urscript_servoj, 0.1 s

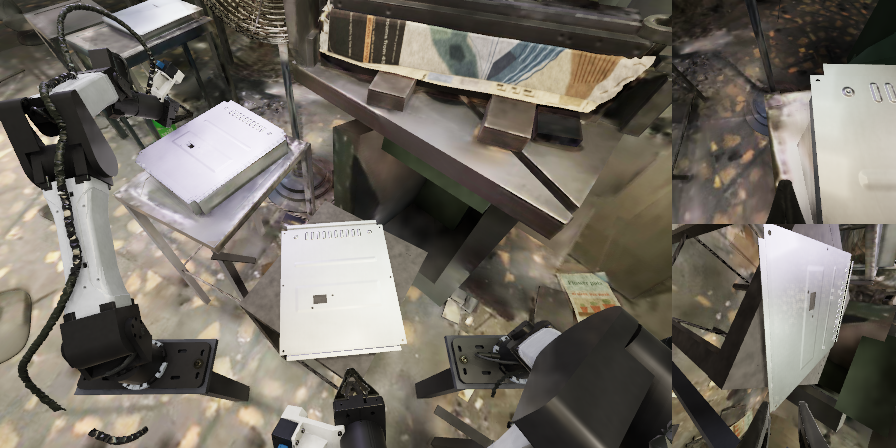R joints 122 118 68 -69 45 38, -31 -31 41, 78 8 -62, 61 6 79, 22. L joints 18 154 136 -38 41 42, 625 391 57, 60 -50 -63, -62 -79 3, 0. Camera -84 -2 561, 56 -1 -83, -1 -100 1
servoj([2.1236, 2.0637, 1.1871, -1.2037, 0.7842, 0.6630]) # right
rq_move(195) # right
servoj([0.3088, 2.6900, 2.3702, -0.6583, 0.7161, 0.7274]) # left
rq_move(255) # left

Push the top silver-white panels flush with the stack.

servoj([0.3028, 2.6700, 2.2895, -0.5889, 0.7452, 0.7436]) # left
rq_move(254) # left
